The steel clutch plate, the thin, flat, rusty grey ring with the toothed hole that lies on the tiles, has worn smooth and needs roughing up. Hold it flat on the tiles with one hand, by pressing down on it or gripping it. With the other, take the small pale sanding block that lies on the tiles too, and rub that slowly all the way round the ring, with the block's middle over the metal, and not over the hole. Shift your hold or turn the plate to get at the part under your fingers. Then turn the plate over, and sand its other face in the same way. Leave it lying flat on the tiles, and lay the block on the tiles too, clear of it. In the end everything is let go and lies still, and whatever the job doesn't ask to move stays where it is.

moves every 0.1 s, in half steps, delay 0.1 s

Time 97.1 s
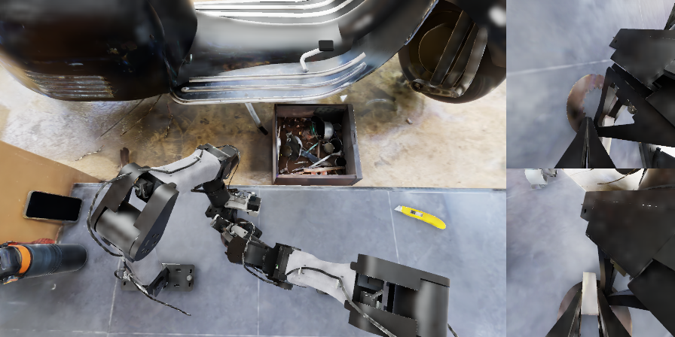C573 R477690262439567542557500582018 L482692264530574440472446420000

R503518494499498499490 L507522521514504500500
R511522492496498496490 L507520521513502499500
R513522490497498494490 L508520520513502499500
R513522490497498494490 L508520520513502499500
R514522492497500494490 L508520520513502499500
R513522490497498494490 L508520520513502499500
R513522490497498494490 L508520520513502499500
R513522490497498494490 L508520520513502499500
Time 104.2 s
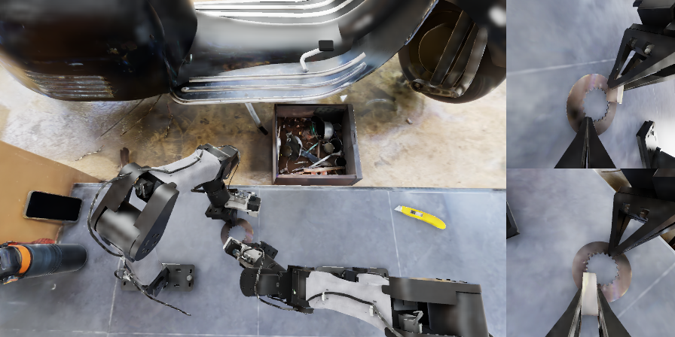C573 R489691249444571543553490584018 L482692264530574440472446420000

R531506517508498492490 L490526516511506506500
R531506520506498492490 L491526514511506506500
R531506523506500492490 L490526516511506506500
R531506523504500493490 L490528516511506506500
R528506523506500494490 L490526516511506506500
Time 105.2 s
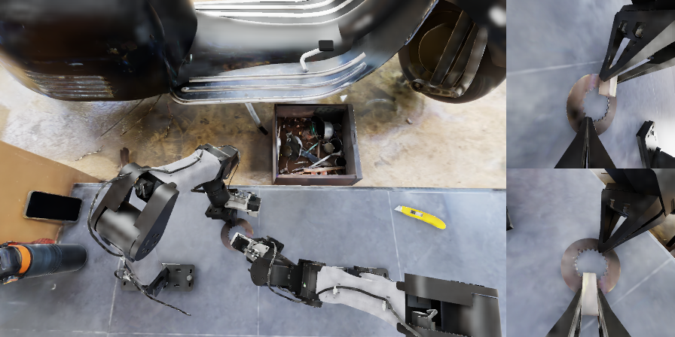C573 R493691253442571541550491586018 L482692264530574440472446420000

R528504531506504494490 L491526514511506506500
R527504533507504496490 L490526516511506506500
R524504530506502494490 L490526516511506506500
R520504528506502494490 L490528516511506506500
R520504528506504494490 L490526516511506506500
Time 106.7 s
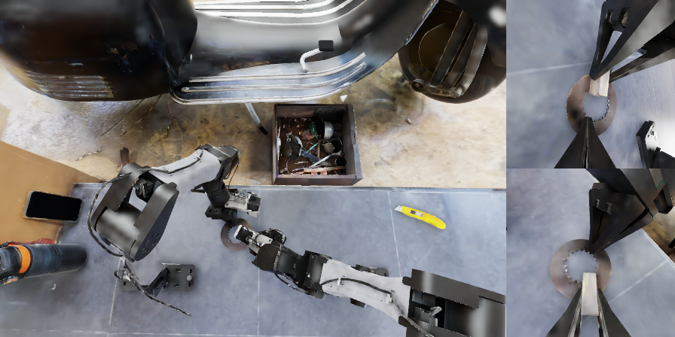C573 R494691256440570539550494587018 L482692264530574440472446420000

R518504518507506493490 L491526514511506506500
R518502518507506493490 L490526516511506506500
R518504518508506492490 L490526516511506506500
R514502523508506494490 L490526516511506506500
R511502528507506496490 L490526516511506506500
R511500528507506496490 L490526516511506506500
R510498530506506497490 L490526516511506506500
R507496530507504499490 L490526516511506506500
R506496528507504499490 L490528513511506506500
R506496525508504497490 L491526514511506506500
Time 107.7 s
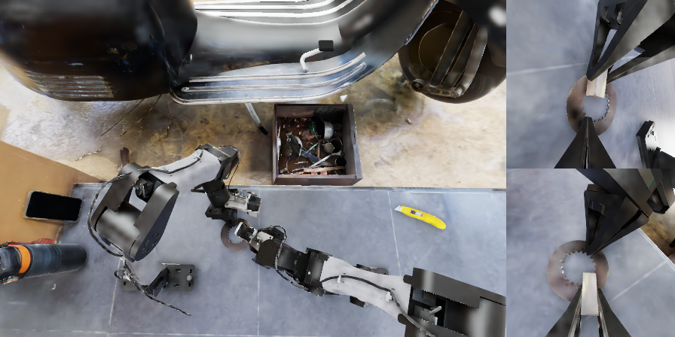C573 R494691258440570538550496586018 L482692264530574440472446420000

R506496523508504497490 L490526516511506506500
R506494523510506496490 L490526516511506506500
R506494523510506496490 L490526516511506506500
R506494523510506496490 L490526516511506506500
R506496523510506496490 L490526516511506506500
R506494523510506496490 L490526516511506506500
R506494523510506496490 L491526514511506506500
R506494523510506496490 L490526516511506506500
R506494523510506496490 L490526516511506506500
R506494523510506496490 L490526516511506506500
R506494523510506496490 L491528514511506506500
R508482503506506508490 L494510506506502503500
R510472484501506521490 L497494497497498500500
R526460469500506520490 L500484492493496499500
R531440460501506516490 L503476486490496499500
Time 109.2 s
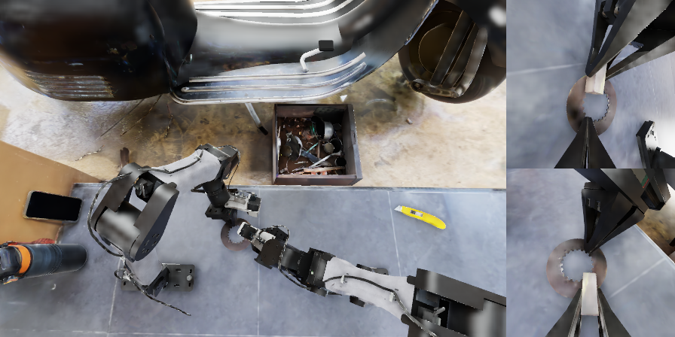C573 R499691254439570537550498587018 L482692264530574439472446421000

R541422493503500514490 L501456487490496499500
R547404533506496517490 L503436489492496497500
R544402561508492523490 L493426504507502501515
R535410555511478523490 L486418525525510503515
R524422541513464521490 L484422533540516506526
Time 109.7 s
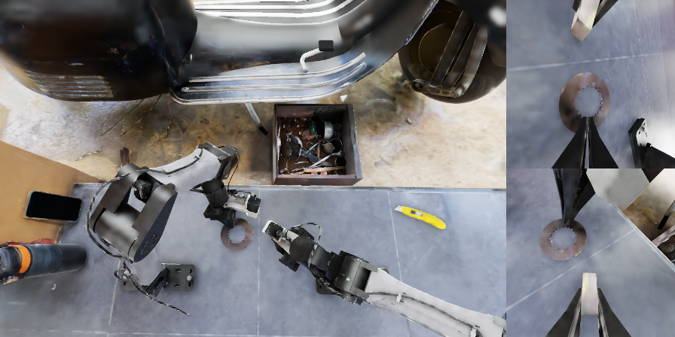C573 R516687258444575535555502584018 L481688264527575440473446420013

R514418542517458525490 L484432530545520509516
R508410551525452531490 L490450518545522511523
R507402564534450534490 L500460511547522513516
R489404559541454533490 L506468508534516509509
R494416565548454528490 L511474511537512506516
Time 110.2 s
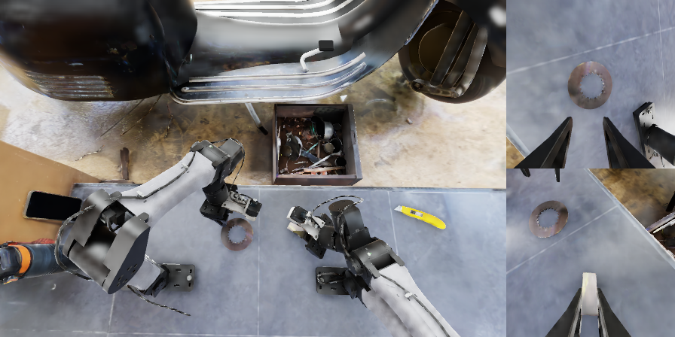C573 R530687262439577519548517586018 L479681268512590458463465414044

R508428574551454526490 L516480516540510506515
R517432588551464523490 L520480514538510501508
R521446589552464518490 L527484510542510500505
R520458582555466513490 L528490511542510500505
R518460581554472511490 L531492509540510500500
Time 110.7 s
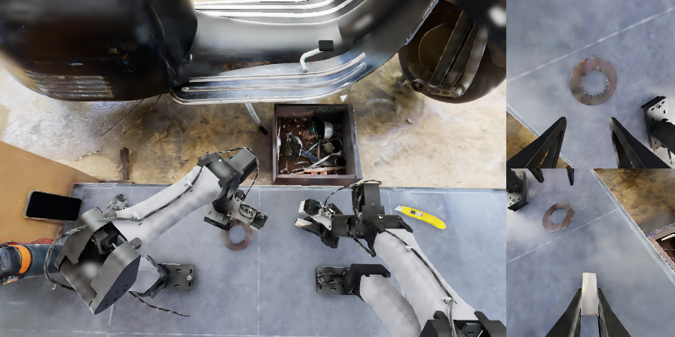C573 R535687265429570508532522592018 L480682267501597474456477413062

R518466581552478507490 L538494510537508497500
R515468578551480506490 L537494511535504496500
R517472576548486506490 L537494509533502493500
R513474572545490503490 L534490509528500492500
R507476569542492503490 L531486511523498489500
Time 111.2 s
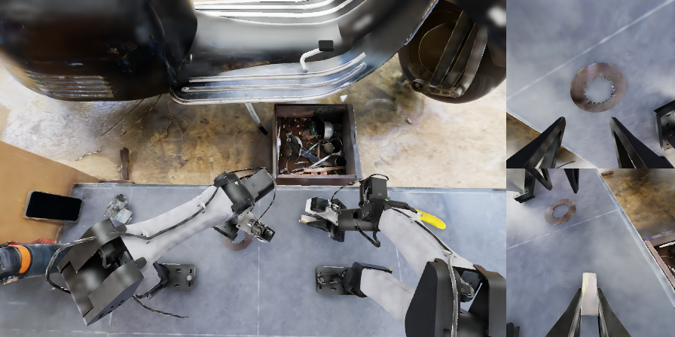C573 R538689268426567504523519596018 L484685266493599490450488414062

R504478569542494503490 L531484511521498487500
R504482569542496503490 L528484509518498487500
R506486574544498501490 L528486506517500489500
R506484574544498501490 L527482507514500486500
R506482571541500501490 L525482509511498486500
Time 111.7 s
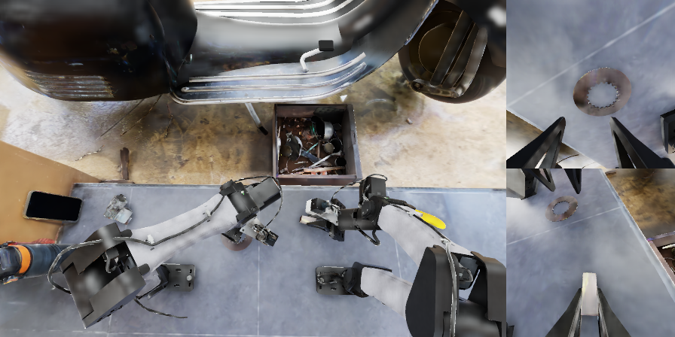C573 R538691268426567503521518596018 L485686266492600495449492415062

R504478566541500501490 L523482509510498487500
R504476566541500501490 L521480507510498487500
R504476564540500503490 L521480507509498486500
R504474566540500503490 L523480506509498486500
R506476562537500500490 L518482504507498487500
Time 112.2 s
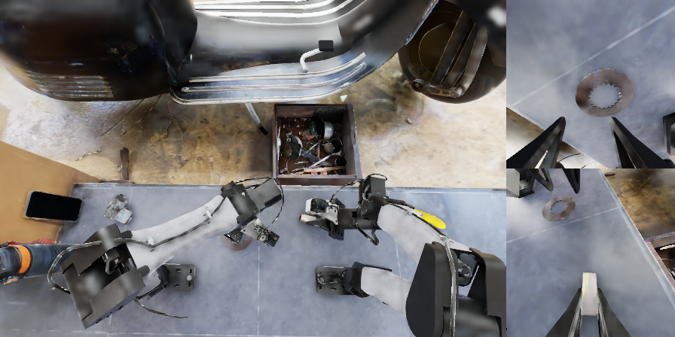C573 R537691269425566506521515597018 L486685266494600497449495414062

R506478554533500499490 L514486503506498492500
R506482545527500499490 L507494501
R506488534518500499490
R503494520510500499490
R503498508
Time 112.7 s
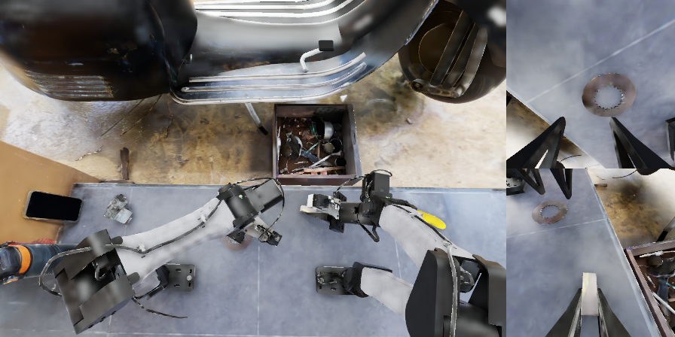C573 R538688276425565515521502598018 L488683267498600500450499414062

hold
hold
hold
R500510500499500499506 L501526499
R500520497 L504550496
R500524497 L503560497
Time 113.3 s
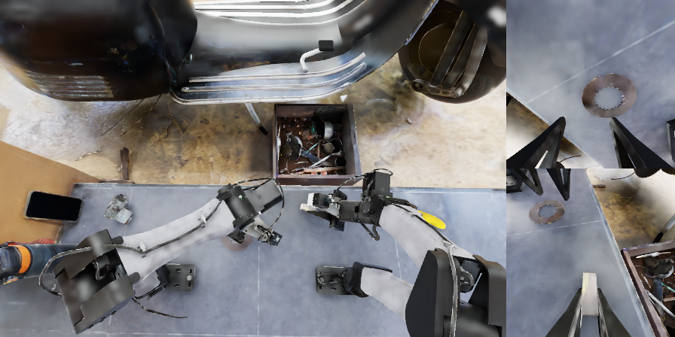C573 R538688277425564516521499598018 L488686266498600500450499414062

R499528493 L507560501
R499528487493500501500 L506554503497500503500
R497524483492500500500 L503548503496500504500
R497520480492500500538 L500534500496500504495
R496518479490500501538 L499524499496500504495
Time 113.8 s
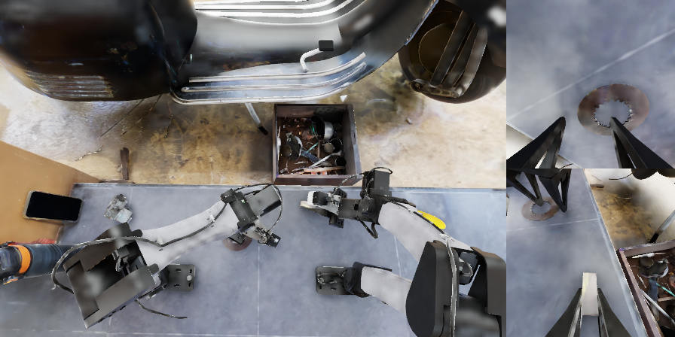C573 R539689279426564518521497598034 L488693266498600500449499414061

R496514476490500501521 L499518499496500504491
R496512476490500501500 L496516499496500504491
R496492479490500501500 L496516499496500504491
R497476483492500500500 L496516499496500504491
R497474483492500500500 L494514497496500504491
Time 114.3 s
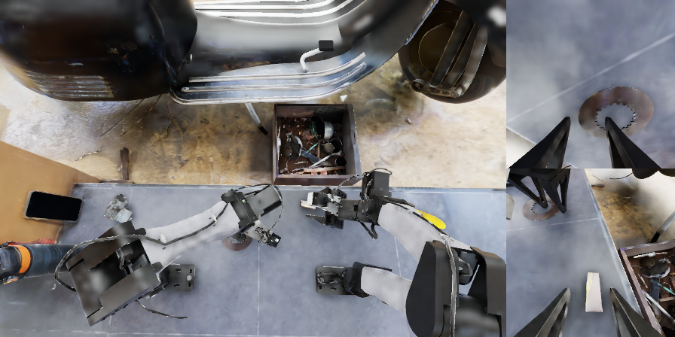C573 R538689278425564517521498598055 L489693267499600501449500414046

R499470487492500500500 L494514494494500506491
R499472487490500501500 L494514494494500506491
R497474486490500501500 L493514493494500506491
R497474486492500500500 L493514493494500506491
R497476486492500500500 L493514493494500506491
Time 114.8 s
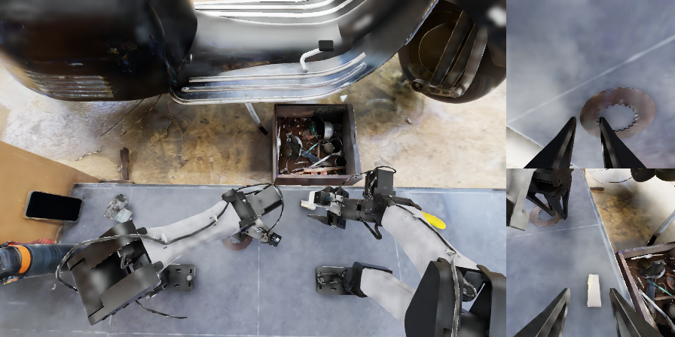C573 R538684278425564517521498598055 L489693267499600501449500414030

R497476489492500500500 L492514492494500506491
R497478489490500501500 L492514492494500506491
R497480489490500501500 L490514490494500506495
R499486487492500500500 L490514490494500506495
R497490489493500501500 L490514490494500506495
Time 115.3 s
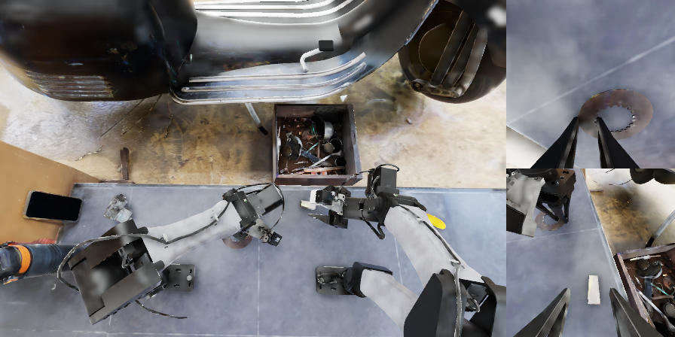C573 R538681278425564517521499598055 L489693267498600501449500414026

R497492489493500501500 L490514490494500506506
R499494490494500500500 L490514490494500506500
R497494492494500500500 L490514490494500506500
R499494493 L490514490494500506500
R499494493 L490514490494500506500
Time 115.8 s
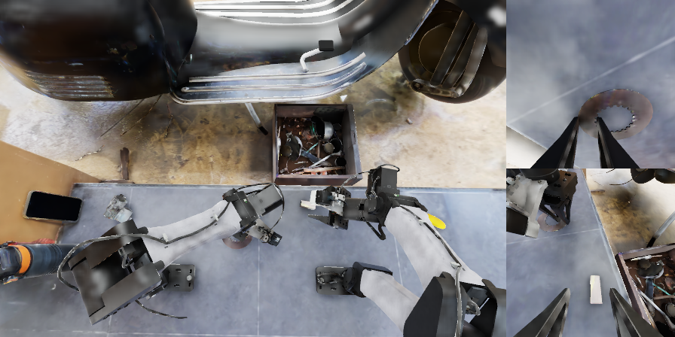C573 R538680277425564516521500598055 L489693267498600501449500414026

R499496496 L490514490494500506500
R499500496 L490514490494500506500
L490514490494500506500
L490514490494500506500
L490514490494500506500
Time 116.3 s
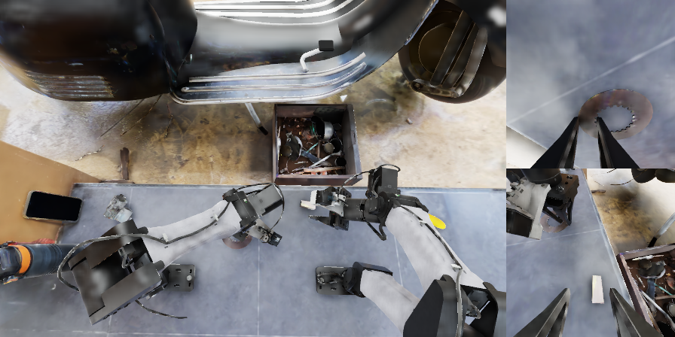C573 R538680276425565515521501598055 L489693267498600501449500414026

L490514490494500506500
R496496510503504503500 L493484496497500503500
R487490518506508506500 L496454499
R486486523507508507500 L496438501500500503500
R477480531511510511500 L499432510500488489500
R473476532511510517500 L501432518501478473500
R467470532514510520500 L504434521499470462500
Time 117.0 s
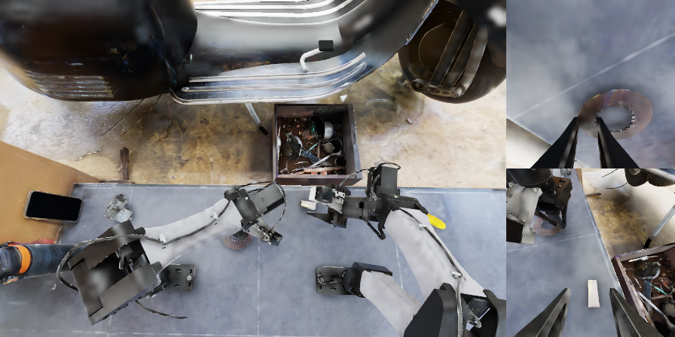C573 R536677280424562520525499597055 L489690268499600500451500413026

R465468530514510523500 L506438525497466455500
R463464525513508524500 L518446527497466449500
R463462525513506527500 L530450530499468445500
R463458523513504527505 L538446535500468441500
R462456518513502527505 L545442540500470438500
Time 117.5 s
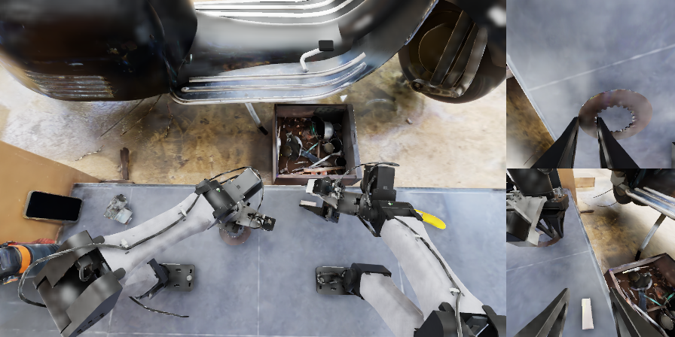C573 R530670284418551527530498595057 L487686271520598497472503404026

R462452513513500527500 L551438545502470436500
R462450510513500527500 L554434548502472434500
R463448506511498528500 L554428548503474432500
R465448501511496528500 L554422551504474431500
R465446499511494528500 L554414551506478429500
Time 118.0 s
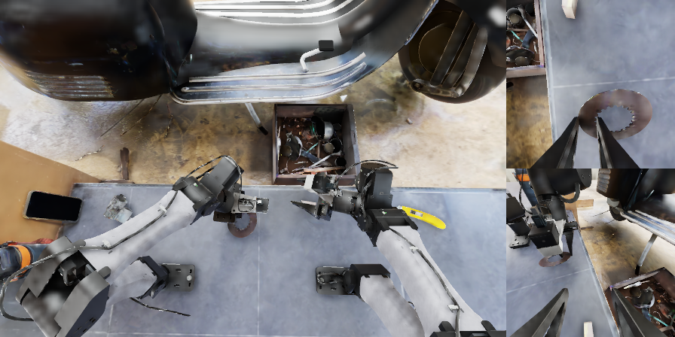C573 R523662285412538529531499595060 L490683277546589499494502400026

R466446494511492525500 L554408554506480429500
R466446489511490525500 L551400554506482426500
R469446486511488525500 L548394554507484425500
R469448480510486524500 L541380550509488424500
R472448477510486524500 L537368548511490424500
